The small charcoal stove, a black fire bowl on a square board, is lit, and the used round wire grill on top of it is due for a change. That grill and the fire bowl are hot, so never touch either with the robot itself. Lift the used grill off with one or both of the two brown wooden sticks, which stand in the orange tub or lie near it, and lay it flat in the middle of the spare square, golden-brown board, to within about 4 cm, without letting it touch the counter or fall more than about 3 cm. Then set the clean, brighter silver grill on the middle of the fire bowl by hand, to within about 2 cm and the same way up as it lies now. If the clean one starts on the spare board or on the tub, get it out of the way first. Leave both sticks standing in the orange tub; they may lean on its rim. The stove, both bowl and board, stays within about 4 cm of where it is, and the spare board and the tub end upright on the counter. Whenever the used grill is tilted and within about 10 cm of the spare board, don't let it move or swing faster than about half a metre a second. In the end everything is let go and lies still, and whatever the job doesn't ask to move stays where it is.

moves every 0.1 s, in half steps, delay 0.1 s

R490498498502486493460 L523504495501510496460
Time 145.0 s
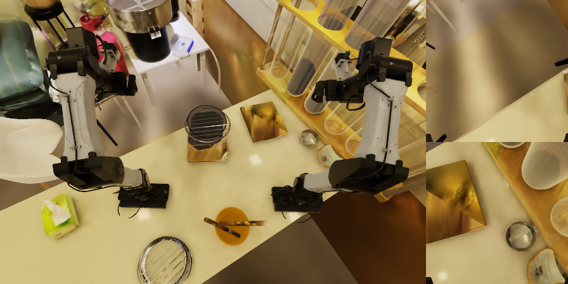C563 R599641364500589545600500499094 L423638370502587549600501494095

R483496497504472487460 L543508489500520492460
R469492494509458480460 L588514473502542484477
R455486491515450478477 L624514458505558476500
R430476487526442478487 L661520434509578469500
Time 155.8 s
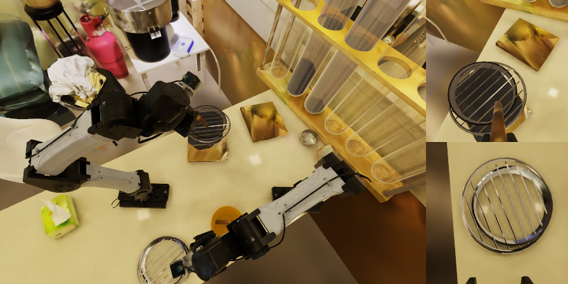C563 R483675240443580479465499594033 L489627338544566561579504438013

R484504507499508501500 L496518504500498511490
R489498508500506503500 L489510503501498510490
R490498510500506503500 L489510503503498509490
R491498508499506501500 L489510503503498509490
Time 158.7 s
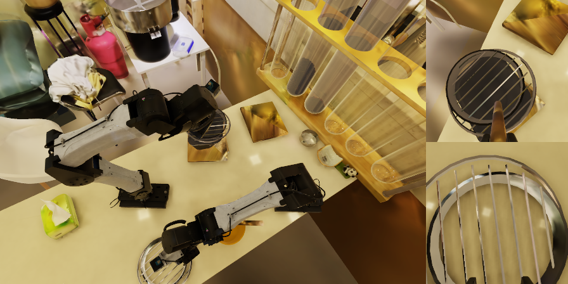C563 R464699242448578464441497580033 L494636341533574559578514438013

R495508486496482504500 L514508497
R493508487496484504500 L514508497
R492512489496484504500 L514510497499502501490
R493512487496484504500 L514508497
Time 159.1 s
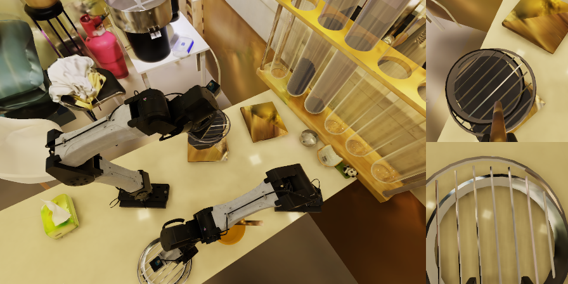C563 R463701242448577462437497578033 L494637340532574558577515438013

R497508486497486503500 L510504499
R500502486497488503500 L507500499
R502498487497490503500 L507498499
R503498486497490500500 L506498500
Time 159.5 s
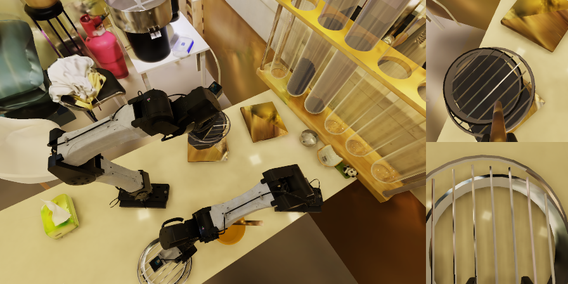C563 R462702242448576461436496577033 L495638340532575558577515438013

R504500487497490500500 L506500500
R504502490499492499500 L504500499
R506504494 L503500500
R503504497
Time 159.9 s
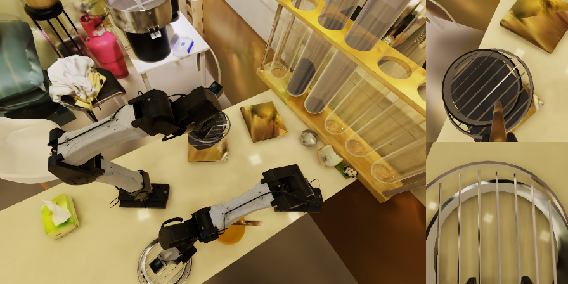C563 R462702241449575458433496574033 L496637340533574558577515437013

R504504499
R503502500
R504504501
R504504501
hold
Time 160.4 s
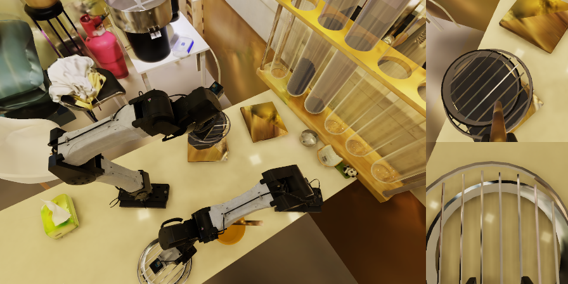C563 R462702240450575457433497574033 L496637340533574558577515437013

hold
hold
hold
hold
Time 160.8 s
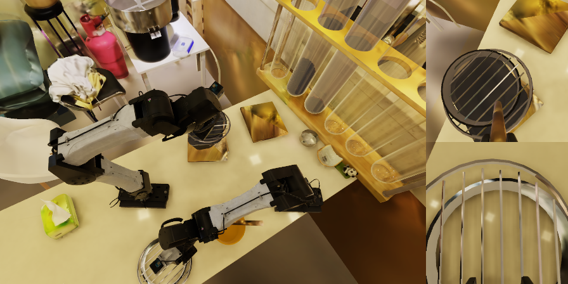C563 R462702241450576458432497574033 L496637340533574558577515438013

R500512497500500497500 L496492496500500497490
R499526496 L493484493501502496490
R499540493502498493500 L490484493
R497548491502498493500 L490484493
R494540491502498493500 L492486491
R494532491 L493488490
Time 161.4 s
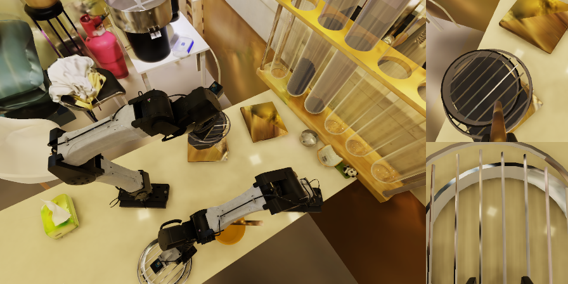C563 R462710241454579459432499574033 L496637340533574558577515437013

R493522493500498497500 L494492491
R494522491 L496494493500502500490
R494514491 L494498494
R497508494 L496500493
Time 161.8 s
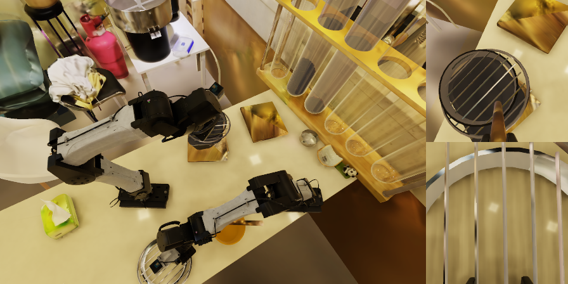C563 R462714240456580459432500574033 L496637339534574558576514437013

R496498493 L499504496500502503490
R494494494 L501508499499502504490
R494494494 L510518504497500508490
R494494494 L517528512496498513490
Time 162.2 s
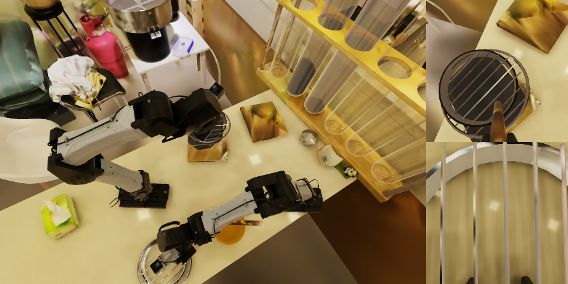C563 R462715240457581460432501574033 L497638339533574558576515437013

R494494494 L534528515496500510490
R494494494 L546518516499502501490
R497496494 L514498514506498480490
R499498496 L477484511512496463490
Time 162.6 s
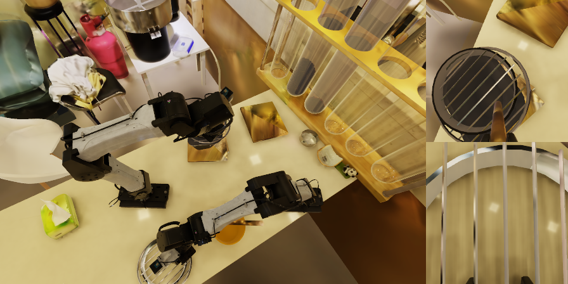C563 R461714240456580459432500573033 L502644341529577557576518437013

L453486503519490473490
L452478496524486485490
L479480493527488493490
L492498489527488502490
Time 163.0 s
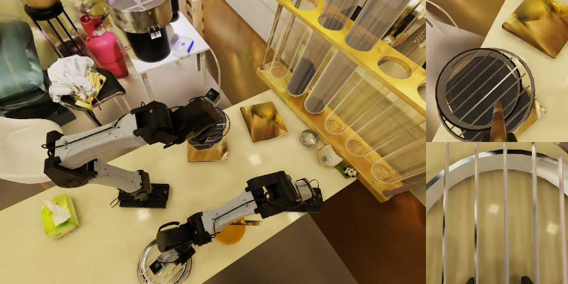C563 R461714240456579458432500573033 L495643340534569564579516441013

L492502489527490505490
L493496487527490502490
L493494490528490501490
L493492493528488501490
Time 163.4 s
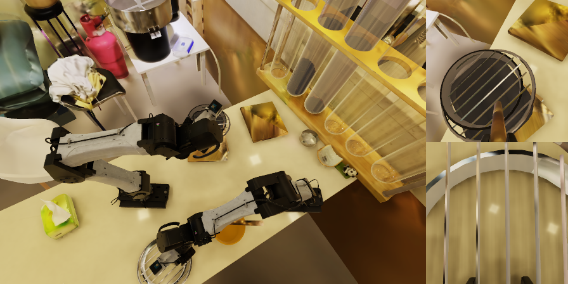C563 R461714239456579458432500573033 L496645336531562572579525444013

L496496487528490501490
L500500480531494501490
L500506480523498503490
L500510483513504507490
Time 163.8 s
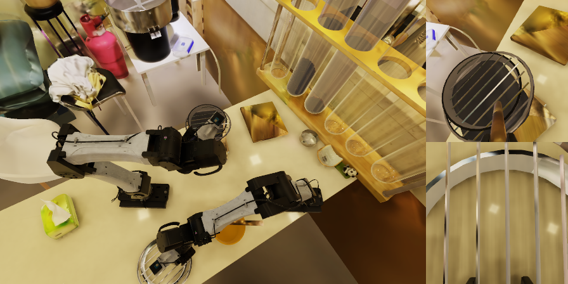C563 R461714239456579458432500573033 L497647332531553579579532447013

L499508493506502506490
L496506496503502506490
L496504499503502506490
L496504499
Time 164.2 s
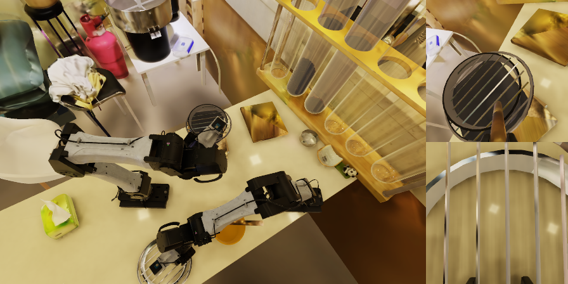C563 R461714239456579458432500573033 L498647331531552579578533447013

L496504499
L496504499
L496504499
L496504499
L496504499
L496504501
L496502501
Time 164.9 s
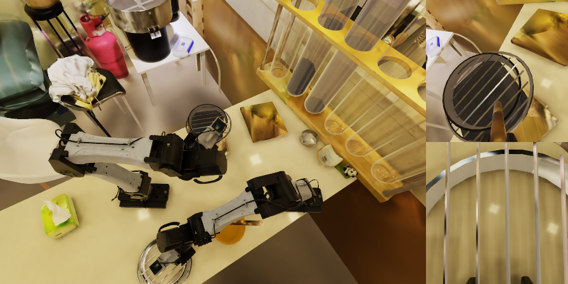C563 R461714239456579458432500573033 L498648331531552580578534447013

L496502501
L496502501
L496502501
hold
R501500501501500499467 L499496504
R500500500501500499467 L500488508
R500502503501502499478 L500482511
R500500503501502499478 L501474513
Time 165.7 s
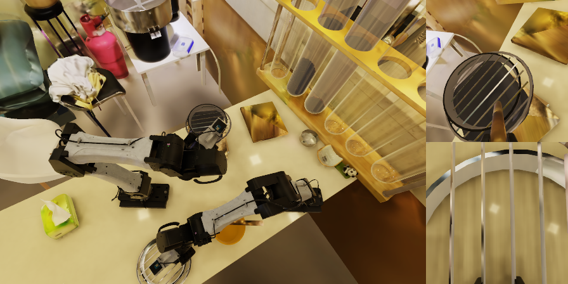C563 R461714239456579458432500573022 L497648331531552580577536447013

R501500501500502500478 L503458511
L506444509499500493490
R500484503 L511430509500500492490
R500468503 L512420513502498490490
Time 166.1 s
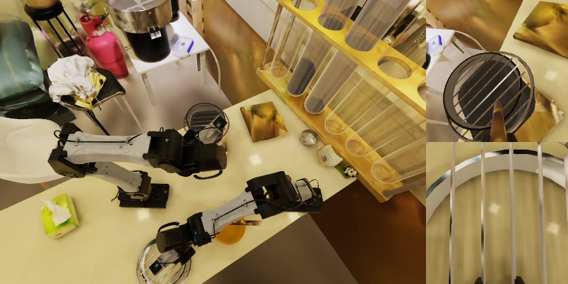C563 R461714239456580458432500573022 L497645332530555578574538445013

R503440506 L521420516502500490490
R504412510501504501490 L527422519502500490490
R510388521500508503490 L532436519503504492490
R509366530498510507490 L536446518503506492490
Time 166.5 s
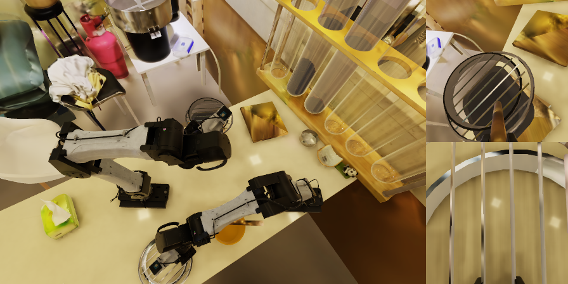C563 R464712241460583461432502573022 L500636333531556577574537443013

R506352535496514510490 L539452518502506490490
R500378525496512513490 L535454513502504487490
R505392540496516510490 L541454513503504483490
R513402551497520508490 L544454516503506483490
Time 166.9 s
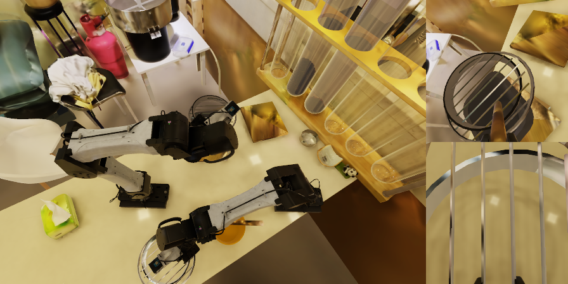C563 R466698243458582463435501576022 L503635335531559575569540440013

R524398563496524507490 L552452519503506480490
R519412551497520508490 L545452518503504480490
R526416553496522507490 L549454516503506477490
R532426556497524506490 L553454518503508477490
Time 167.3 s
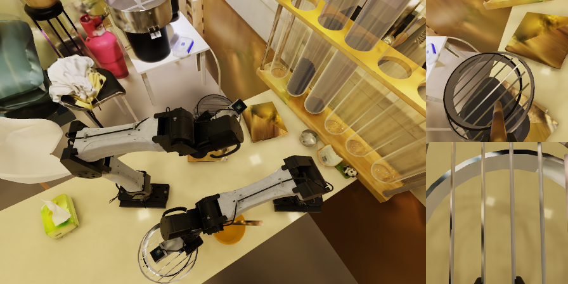C563 R469687250453582466441500581022 L508635336533560573566540437013

R544428566497526503490 L560452522503508477490
R532434556497522506490 L553452518503506477490
R533432557497524508490 L556452518505508476490
R539438560497526508490 L558454519505510476490
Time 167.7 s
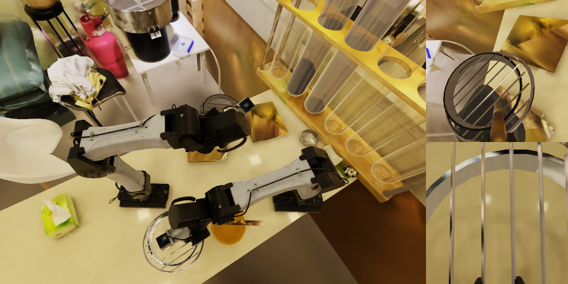C563 R474680258451582471450500586022 L513636338536561570563540433013

R554440570497528506490 L565454524505510476490
R539444557497524506490 L556452521503508475490
R540446556498524507490 L560454519503510475490
R547456557498524507490 L563452522503512475490
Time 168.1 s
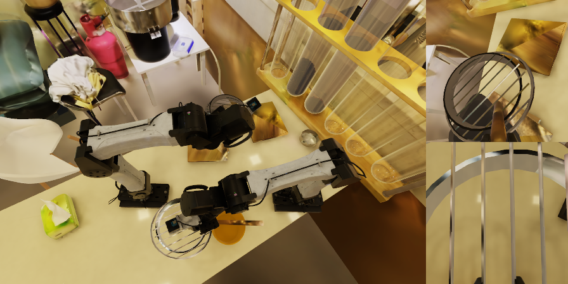C563 R481674266448582476459500591022 L518638340538563568559540429013

R564460569499528504490 L572454525505512473490
R547462557497524506490 L563452522505510473490
R546462556498526507490 L565454521505512473490
R551470556498526507490 L567454524503512472490
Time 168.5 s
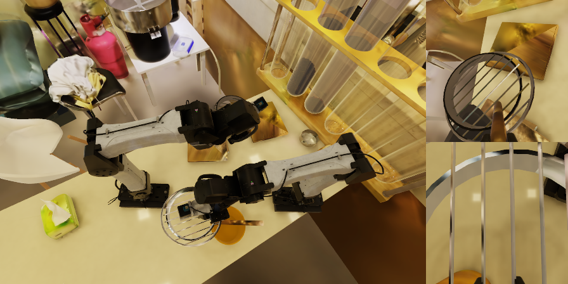C563 R489670273447583482468500595022 L523641342542565564554539425013

R568476565499530504490 L574458528505514470490
R553474555500524506490 L565454524506510472490
R551474553500526508490 L566454522506510472490
R557482553498528507490 L567460524506512472490
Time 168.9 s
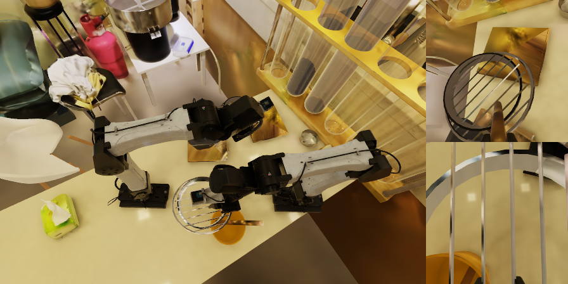C563 R498668280445583488478500598022 L528643344545566560549538422013

R572490564499532504490 L573466530506512472490
R553486552500526506490 L562460527506510472490
R551490550500528506490 L560466525506508472490
R557498551500530506490 L562472527505508473490
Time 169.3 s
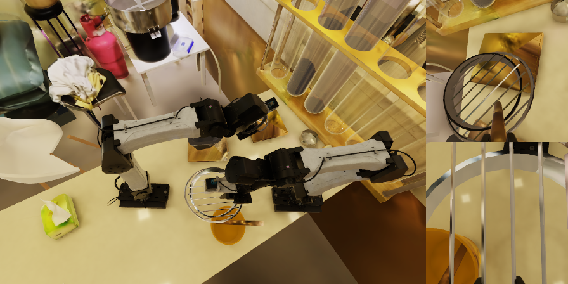C563 R507668287444583494490501599022 L533646346549566557545537419013

R572506561500536503490 L566482531505508473490
R556498549501530504490 L559482527505506476490
R553502549501530507490 L556484526505506476490
R556514549500532506490 L556484526506506475490
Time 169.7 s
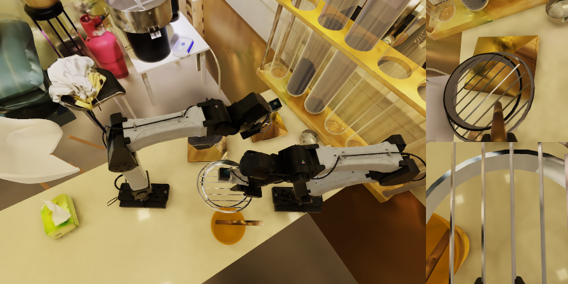C563 R516669294444583501503501600022 L538652349550567554542536417013

R570524558501538504490 L560488531508506473490
R552512545501530504490 L555480528508504473490
R546522539503528506490 L555482528506504475490
R545540538503526506490 L555482531508504473490
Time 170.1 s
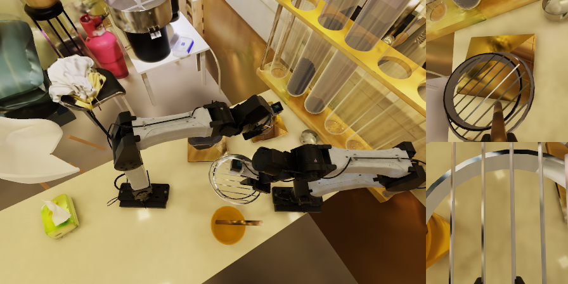C563 R525672300446583509517501599022 L541658351551568552539536415013

R553556543501530504490 L557486534508504473490
R535534536503524509490 L550480529508502473490
R515530527503516511490 L548478526508502473490
R504532518503510511490 L546470525508502473490
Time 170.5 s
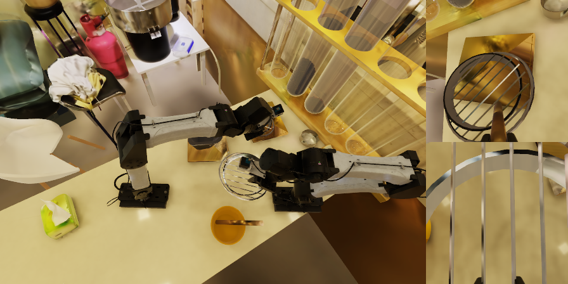C563 R534681304449585514526500596022 L543664353551569551538535415013

R501540518501508510490 L548468526506502472490
R495532515501504513490 L548468526508502473490
R490520513501502516490 L543468525508502473490
R484510510503500517490 L541464522508502473490
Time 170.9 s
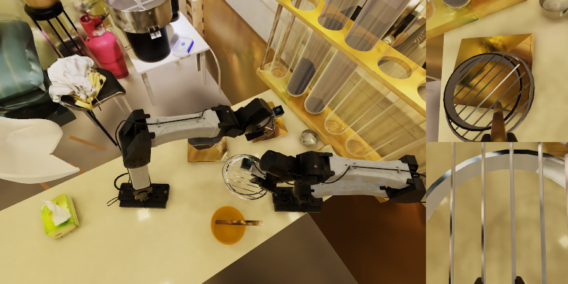C563 R537689306451586515530500595022 L545667354552569550537535414013

R483506505503498514490 L539462521508500473490
R483504505504496513490 L539458523508500473490
R484506504504494513490 L539460521509500475490
R484508504504494513490 L538462522508500476490
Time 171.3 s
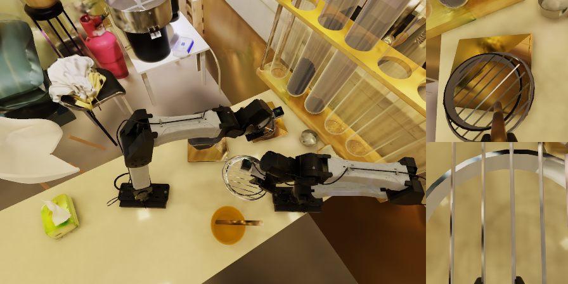C563 R536692306450586514529501596022 L546668355553568550537534414013

R486510503504494513490 L538464522508500476490
R484502504504496513490 L538460522508500476490
R486496505503498514490 L535458522506500475490
R484490507503498514490 L532456519506500475490
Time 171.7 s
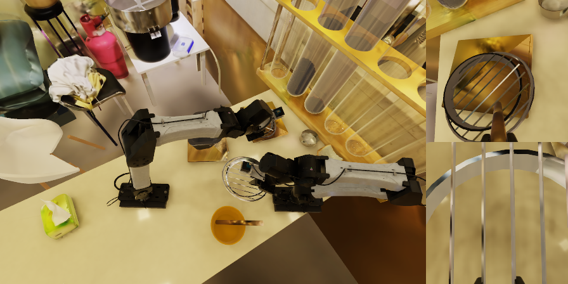C563 R537694306450586514526500596022 L547669355554568550536535414013

R486490505504500513490 L531456518508500476490
R486492505503500511490 L532456516508500476490
R487492504503500511490 L532456516508500476490
R489494505501500510490 L531456515506500477490
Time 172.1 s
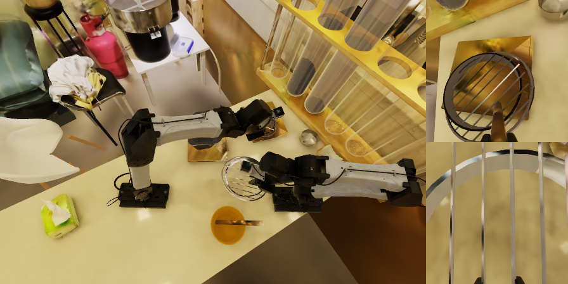C563 R536694306448584514526500596022 L547669356555567550537534414013

R491494503501500507490 L527460513506498480490
R494496503 L521468510505498485490
L518472507504500487490
L513478504503500492490
